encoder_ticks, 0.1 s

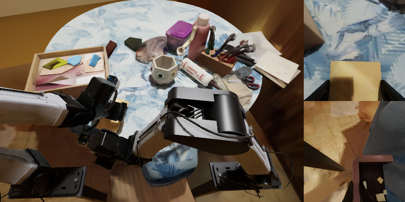R joints 80 131 64 22 7 7, 107 193 -48, 24 67 -70, 94 -33 0, 10. L joints -41 81 26 3 -12 -18, 262 126 32, 59 -24 -77, -34 -94 3, 80. Camera -84 8 558, 57 -4 -82, -4 -100 2
2959,3536,2770,2299,2126,2123,10,1577,2974,2346,2084,1906,1838,80

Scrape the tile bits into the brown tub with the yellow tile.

2959,3536,2770,2299,2126,2123,0,1549,2908,2298,2039,1882,1822,39
